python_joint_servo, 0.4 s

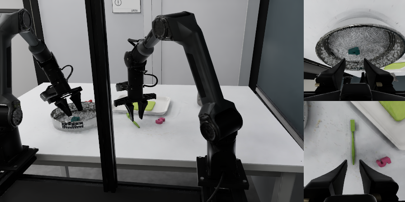R joints 44 117 -78 5 53 6, 276 -28 39, 0 -1 -100, 56 -83 1, 29. L joints 6 112 -60 -32 64 -53, 286 224 49, -18 -47 -86, 94 -34 0, 52. Camera -580 -208 442, 92 13 -36, 13 -99 -1
right.servo_j([0.760, 2.035, -1.355, 0.095, 0.921, 0.105])
right.gripper.move(0.029)
left.servo_j([0.098, 1.948, -1.055, -0.560, 1.109, -0.921])
left.gripper.move(0.052)

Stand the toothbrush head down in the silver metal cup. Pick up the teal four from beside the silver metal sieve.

right.servo_j([0.763, 2.079, -1.339, 0.101, 0.858, 0.099])
left.servo_j([0.096, 1.997, -1.025, -0.579, 1.042, -0.868])
left.gripper.move(0.053)
